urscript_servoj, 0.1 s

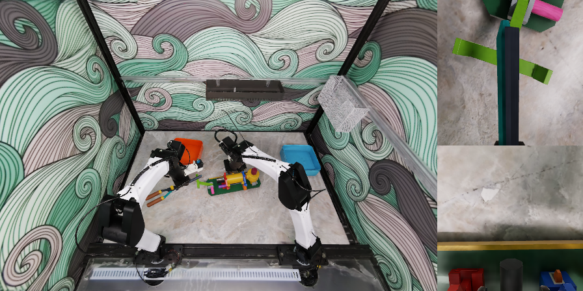R joints 40 124 106 -59 7 27, 377 -22 87, 25 4 -97, 21 -98 1, 37. L joints -13 86 69 -65 11 45, 271 205 136, 10 -22 -97, -86 -51 2, 12. Camera -135 54 887, 65 0 -76, 1 -100 1
servoj([0.6923, 2.1671, 1.8420, -1.0342, 0.1211, 0.4647]) # right
rq_move(155) # right
servoj([-0.2243, 1.4992, 1.2046, -1.1312, 0.1976, 0.7788]) # left
rq_move(224) # left

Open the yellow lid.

servoj([0.6909, 2.1861, 1.7836, -0.9444, 0.1460, 0.4735]) # right
rq_move(153) # right
rq_move(255) # left
